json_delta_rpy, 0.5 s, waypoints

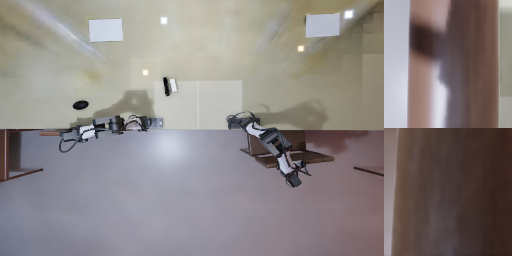R -250 -562 35, 6 -34 -94, -98 -20 1, 33. L -64 719 46, -1 49 -87, 100 2 1, 31. Camera 6 0 1468, -3 1 -100, 0 -100 -1

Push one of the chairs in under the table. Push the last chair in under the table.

{"right": {"position": {"x": 30.0, "y": -9.9, "z": 20.0}, "rotation": {"roll": -4.3, "pitch": -2.8, "yaw": -0.8}, "grip": 0.11}, "left": {"position": {"x": 5.0, "y": 0.0, "z": 0.0}, "rotation": {"roll": 0.0, "pitch": 0.5, "yaw": -0.4}, "grip": 0.82}}
